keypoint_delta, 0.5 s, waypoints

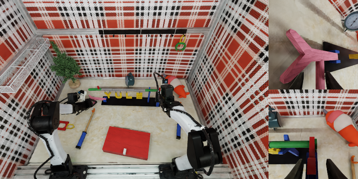R 188 697 557, 3 55 83, 100 0 -3, 40. L -317 856 585, 52 60 61, 76 -65 -3, 40. Camera 882, 0 76 65, 100 0 0

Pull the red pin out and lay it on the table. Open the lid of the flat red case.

R493478463493496503502496504 L481473474504497500497503502
